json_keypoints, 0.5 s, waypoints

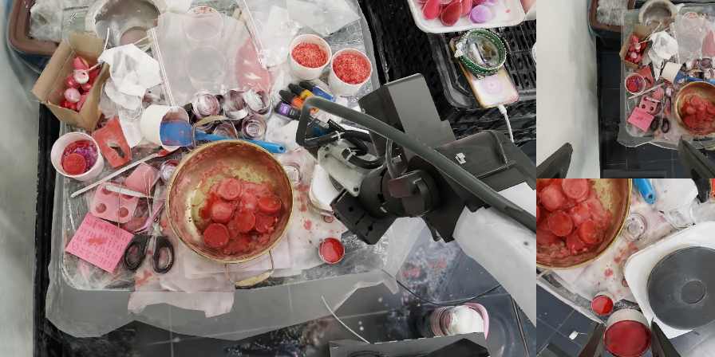R 238 -145 107, 16 17 -97, 68 -73 -1, 37. L 277 273 317, 47 -2 -88, -1 -100 2, 92. Camera 106 6 678, 29 -8 -95, -9 -99 5
{"right": {"points": [218.7, -165.0, 223.3, 218.7, -124.3, 106.9, 257.7, -165.9, 106.3]}, "left": {"points": [220.2, 275.8, 422.4, 276.4, 217.4, 317.7, 277.1, 329.2, 315.4]}}

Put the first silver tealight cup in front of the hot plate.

{"right": {"points": [184.8, -112.3, 198.9, 182.9, -76.2, 81.5, 221.2, -112.0, 81.5]}, "left": {"points": [220.2, 275.8, 422.6, 276.5, 217.4, 317.9, 277.2, 329.1, 315.6]}}
